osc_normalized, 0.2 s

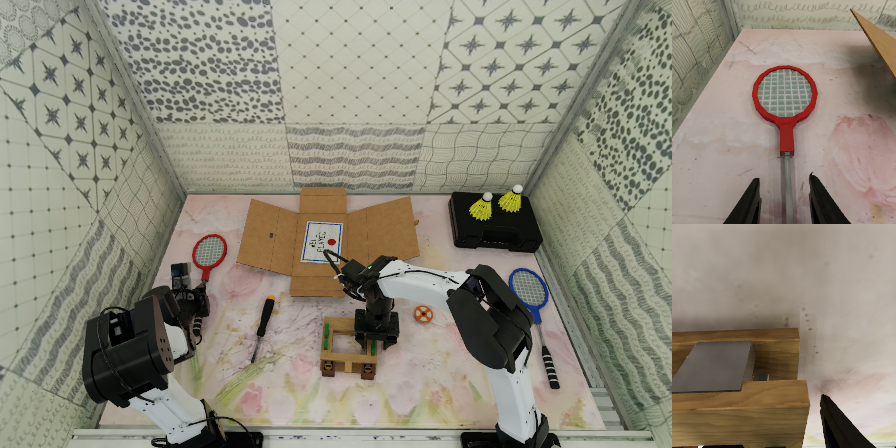R 224 -39 18, -26 2 -97, -8 -100 0, 49. L 362 424 54, 89 7 -45, 9 -100 0, 34. Camera -109 49 882, 64 1 -77, 0 -100 0

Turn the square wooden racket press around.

[-0.003, 0.003, -0.002, 0.000, 0.000, 0.000, -0.08, 0.000, 0.000, 0.000, 0.000, 0.000, 0.000, 0.25]
